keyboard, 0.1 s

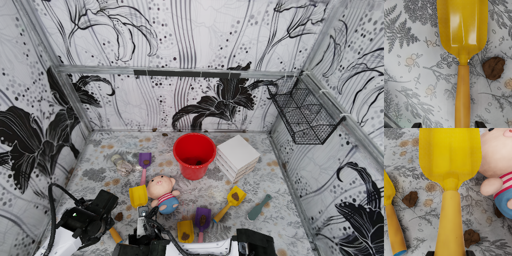R -155 746 208, -33 63 70, 94 18 28, 25. L -319 771 209, -25 94 23, 70 1 72, 40. Camera 893, 2 73 69, 100 -3 0

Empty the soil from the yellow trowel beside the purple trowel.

R> a5 f23 s8 i1 q1 l2 x25
